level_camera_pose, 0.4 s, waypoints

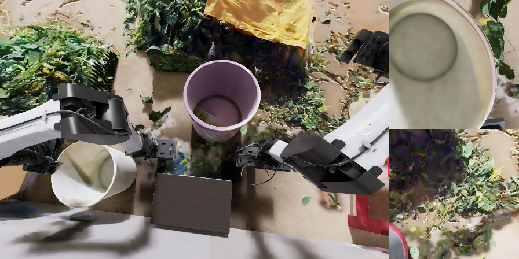R 401 406 265, 24 88 42, 87 -1 -48, 95. L -465 537 57, -12 99 10, 19 -8 98, 63. Camera 916, -6 97 24, 100 6 0
R600602316524588542587499452095 L384634264488599510519492598063

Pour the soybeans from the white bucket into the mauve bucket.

R600602316524588542588499452095
